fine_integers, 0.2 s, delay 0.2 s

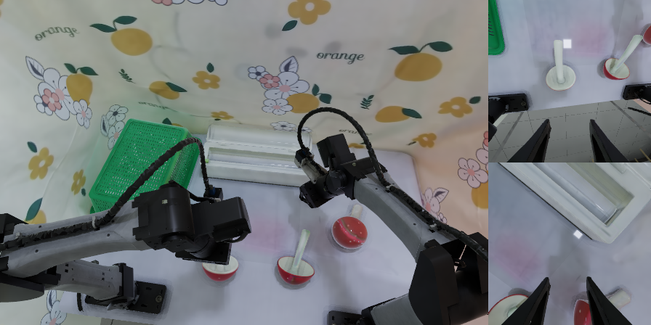R 310 -139 108, 22 26 -94, 65 -76 -6, 50. L 90 76 218, 9 -16 -98, -1 -99 16, 51. Camera -69 -8 864, 51 7 -86, 14 -99 0
31006,-13893,10764,-27561,-9967,-4555,4955,9035,7584,21783,29795,-7,1301,5079

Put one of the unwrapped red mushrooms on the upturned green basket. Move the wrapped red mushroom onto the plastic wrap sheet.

31021,-17827,10957,-29301,-6217,-3247,5014,11632,740,18861,29337,-1582,1883,4948
